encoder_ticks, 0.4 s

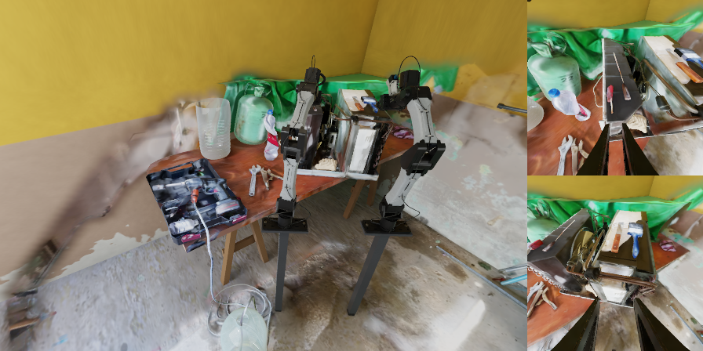R joints -1 80 116 -65 -6 -3, 348 -219 466, 87 9 -48, 10 -100 0, 46. L joints -18 97 128 -59 -7 -5, 431 113 453, 87 -15 -48, -16 -99 2, 18. Camera -818 308 874, 82 2 -58, 3 -100 1
2036,2960,3371,1306,1981,2013,46,1846,3156,3505,1374,1970,1991,18

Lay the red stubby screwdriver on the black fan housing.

2036,2960,3371,1306,1981,2013,46,1859,3134,3495,1373,1971,2009,19
